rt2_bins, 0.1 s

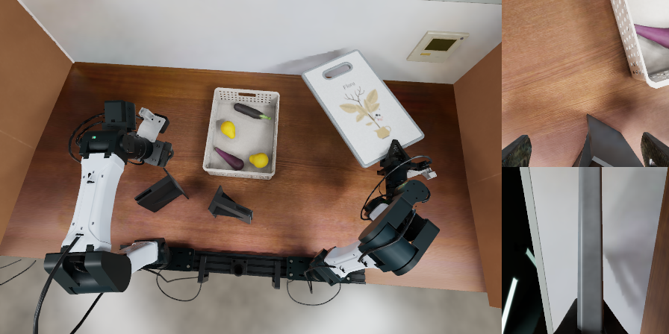R 375 -443 198, 100 -3 3, 3 3 -100, 10. L 295 254 219, 35 -13 -93, -28 -96 3, 70. Camera 6 -33 945, 33 2 -94, 7 -100 0

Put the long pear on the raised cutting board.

0 128 128 128 128 128 128 255 134 112 122 125 138 103 61
